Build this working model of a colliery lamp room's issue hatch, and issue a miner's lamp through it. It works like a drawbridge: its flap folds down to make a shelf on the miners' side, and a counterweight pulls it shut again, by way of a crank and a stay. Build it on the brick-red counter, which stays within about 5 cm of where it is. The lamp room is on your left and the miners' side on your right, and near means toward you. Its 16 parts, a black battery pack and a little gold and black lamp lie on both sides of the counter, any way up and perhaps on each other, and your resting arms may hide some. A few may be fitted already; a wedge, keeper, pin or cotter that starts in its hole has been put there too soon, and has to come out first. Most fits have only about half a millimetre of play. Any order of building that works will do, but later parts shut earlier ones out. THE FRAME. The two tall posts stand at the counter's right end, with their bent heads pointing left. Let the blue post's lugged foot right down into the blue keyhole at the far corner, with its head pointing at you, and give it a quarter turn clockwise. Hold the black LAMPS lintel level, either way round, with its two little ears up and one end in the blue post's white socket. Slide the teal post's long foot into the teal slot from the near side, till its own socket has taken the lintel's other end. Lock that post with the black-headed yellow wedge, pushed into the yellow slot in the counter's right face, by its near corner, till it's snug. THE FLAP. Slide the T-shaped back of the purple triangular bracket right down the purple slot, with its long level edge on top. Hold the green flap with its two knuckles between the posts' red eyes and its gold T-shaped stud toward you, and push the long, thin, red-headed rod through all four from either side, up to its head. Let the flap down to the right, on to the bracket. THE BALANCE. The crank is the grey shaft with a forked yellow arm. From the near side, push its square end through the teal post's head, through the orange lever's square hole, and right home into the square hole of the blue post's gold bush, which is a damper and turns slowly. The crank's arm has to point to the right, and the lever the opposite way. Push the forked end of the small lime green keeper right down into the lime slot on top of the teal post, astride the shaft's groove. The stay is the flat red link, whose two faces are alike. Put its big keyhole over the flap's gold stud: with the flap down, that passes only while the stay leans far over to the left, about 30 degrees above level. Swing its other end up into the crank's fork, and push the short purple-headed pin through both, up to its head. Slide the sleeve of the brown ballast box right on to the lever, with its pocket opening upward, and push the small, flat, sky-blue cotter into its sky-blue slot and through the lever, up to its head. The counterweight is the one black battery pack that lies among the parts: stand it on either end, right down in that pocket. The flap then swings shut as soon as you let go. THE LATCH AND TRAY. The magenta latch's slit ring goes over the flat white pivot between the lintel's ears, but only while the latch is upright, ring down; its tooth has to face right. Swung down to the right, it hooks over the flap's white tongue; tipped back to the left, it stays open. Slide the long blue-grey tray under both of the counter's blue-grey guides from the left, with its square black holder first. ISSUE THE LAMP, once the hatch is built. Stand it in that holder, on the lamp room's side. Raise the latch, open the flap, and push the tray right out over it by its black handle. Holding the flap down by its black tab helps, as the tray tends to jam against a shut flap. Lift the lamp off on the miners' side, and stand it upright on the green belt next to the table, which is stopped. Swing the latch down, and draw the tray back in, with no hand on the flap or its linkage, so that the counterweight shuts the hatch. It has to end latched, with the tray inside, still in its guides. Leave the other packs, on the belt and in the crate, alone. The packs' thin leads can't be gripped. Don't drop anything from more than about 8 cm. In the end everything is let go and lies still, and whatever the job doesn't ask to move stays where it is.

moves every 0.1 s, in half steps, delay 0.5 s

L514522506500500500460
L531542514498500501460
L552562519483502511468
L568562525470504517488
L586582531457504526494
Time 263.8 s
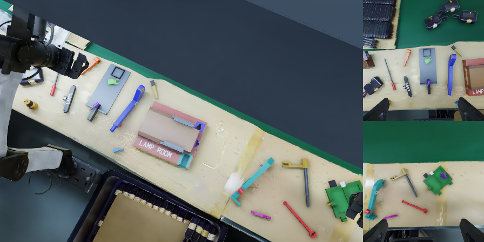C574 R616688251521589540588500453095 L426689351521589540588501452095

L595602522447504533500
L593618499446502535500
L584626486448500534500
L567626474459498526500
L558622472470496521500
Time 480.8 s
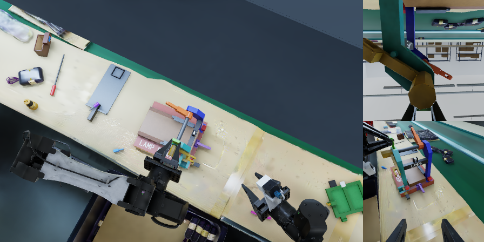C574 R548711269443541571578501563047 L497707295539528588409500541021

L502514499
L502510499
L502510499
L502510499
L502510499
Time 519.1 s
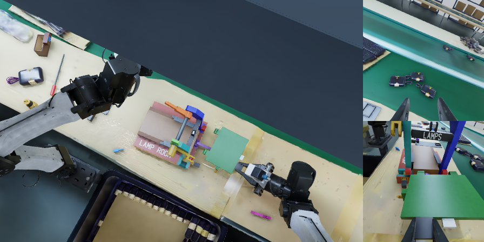C574 R546740282419535548547489588022 L470685361524541588596477485040

R491510486491496504490 L366608485442510535500
R496506493495498503490 L370610475439510525500
R498502496 L372610467440512518500
L378616459440512509500
L381620458441512502500
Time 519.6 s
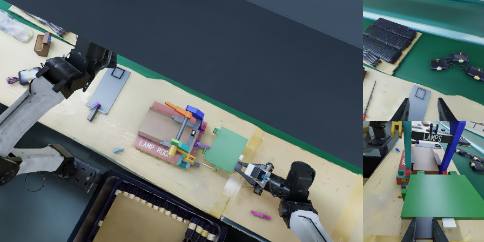C574 R545740281418534547546490588022 L440702368504569573599506489040

L390624458446512495500
L396624460453512490500
L412616465465514488500
L425604474476514487500
L442586486488514488500
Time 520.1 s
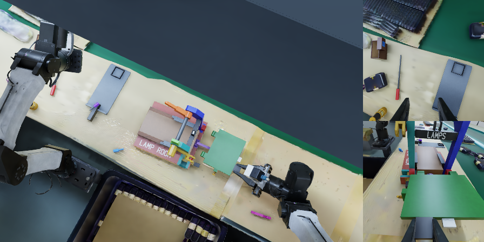C574 R544741280418534545546493589022 L409720363494589546599512489040

L451572495495512489500
L462560501498510492500
L468554502499508494500
L482540504499506494500
L494526505500504496500
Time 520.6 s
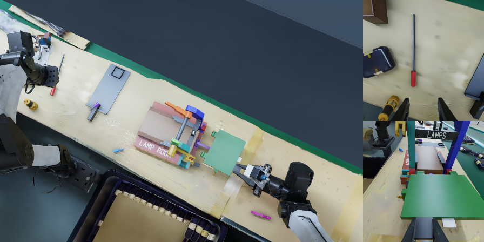C574 R544741280418534545546493589022 L388741355499597524599504487040

L503516505
L506516504497502495500
L505514502495500494500
L506514499495500494500
L504512500496500495500
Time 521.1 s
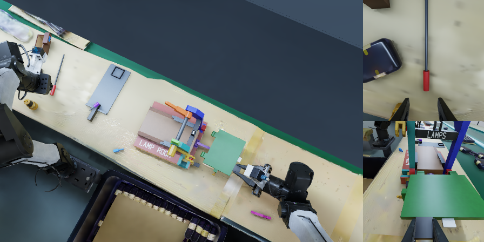C574 R544741280418534545546493589022 L381748354501597525599503483040

L503506501
hold
hold
hold
hold
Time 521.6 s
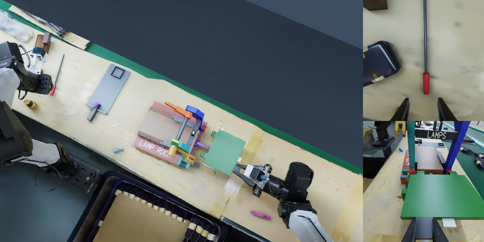C574 R544741280418534545546493589022 L382749354503597524598501482040

hold
L503514501500498500500
L504528500501496497500
L505538502
L505544502
L505538506
L502532508
L504526507
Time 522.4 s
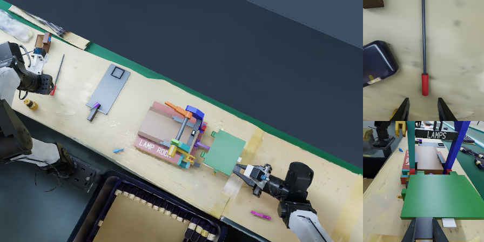C574 R544741280418534545546493589022 L382751355504597524598501482040

L505524506
L506522504
L507520501
L505514497
L507510496
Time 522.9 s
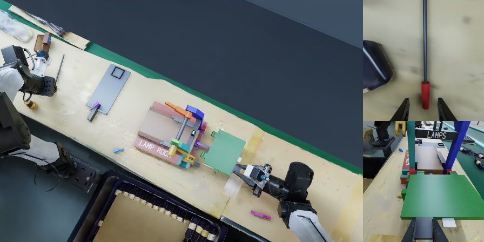C574 R544741280418534545546493589022 L382757355504597523599500484040

L506508495
L506508495
L505510493
L505508493
L505504496
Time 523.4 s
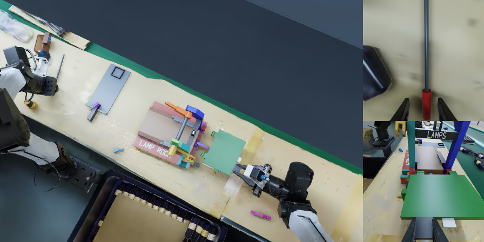C574 R544741280418534545546493589022 L382759356504597525599500484040

hold
hold
hold
hold
L498500501501500502460
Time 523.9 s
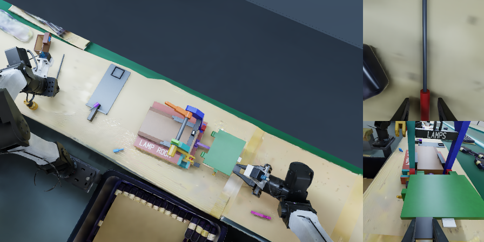C574 R544741280418534545546493589022 L383760356504597524599499484040

L498500501501500502460
L500500500501500502482
L499500498500500500490
L499500498500500500490
L499500498500500500490
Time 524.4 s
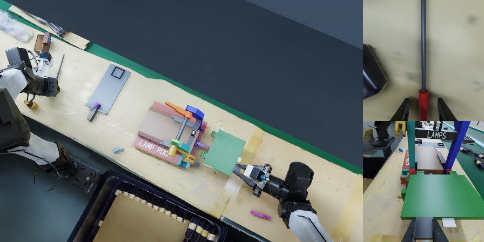C574 R544741280418534545546493589022 L383760356504597524599499484018

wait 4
R495496503 L499474498
R487494504502496499490 L500450500
R485498505 L517428494
R487502511 L531412496
R491506513 L559404480505502502490
R494512514 L576402465505502502490
R498512514 L592398442504502500490
R502508513 L600394427504500498490
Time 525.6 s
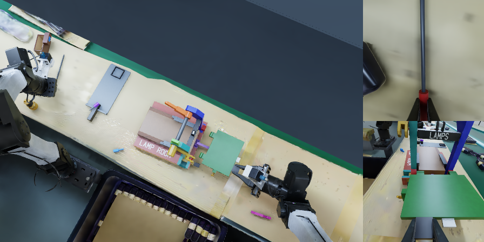C574 R542740279417534543544493590022 L384757355505597523599499484011

R503506510 L604400407505498496490
R504506507 L602406395505496493490
R504506507 L592420379506494490490
R504506507 L586430371505492488490
R503506505 L577448362504490485490
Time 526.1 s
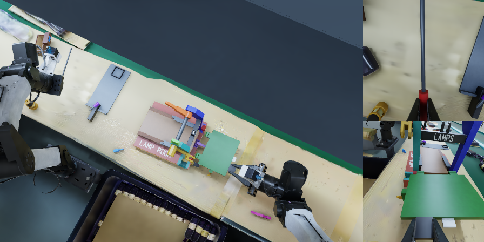C574 R540741280416534543542492590022 L400739349506595530597501477011

R503504505 L571462358502486481490
R502500504 L560478359500482478490
L551490364499476476490
L548506374498468474490
L549516382500462469490
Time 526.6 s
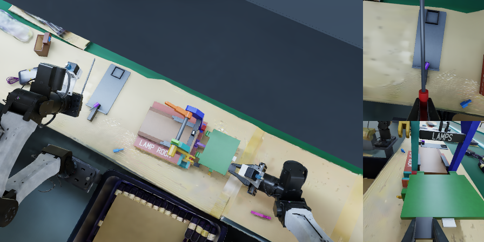C574 R540742281417534543543492590022 L425724325517592535594496465011

L566528383499462462490
L581534378496466455490
L598538386490468447490
L613532398481470443490
L620528408475480443490
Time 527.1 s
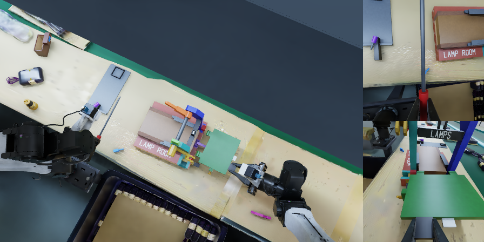C574 R541742281417534544544492589022 L440722293534590529586483452011

L622526412472490447490
L620520422472498451490
L617518425474502457490
L606512439477506462490
L598508450480506468490
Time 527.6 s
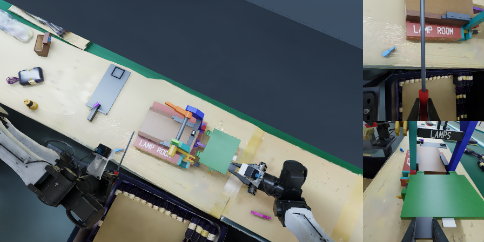C574 R541742281417534544544492589022 L455735269546584529585467459011

L583502460482508473490
L575500463484510477490
L566498470487510482490
L557500476488508484490
L550498480489508487490
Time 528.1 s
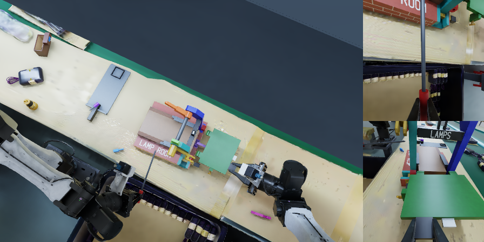C574 R541742281417534544544492589022 L472744257562577517576445466011

L545498483492508488490
L540498485495506489490
L536498487496506491490
L533500490496506491490
L532500493496504493490
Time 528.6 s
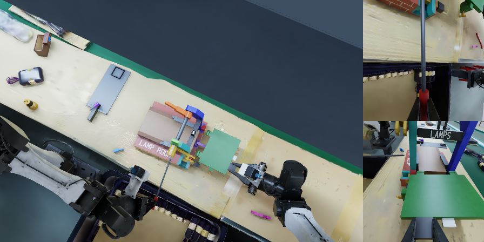C574 R541742281417534544544492589022 L482746253569572507570436469011

L532500493496504493490
L534500492496504493490
L536496496496504493490
L535494499496504491490
L535492507496504493490
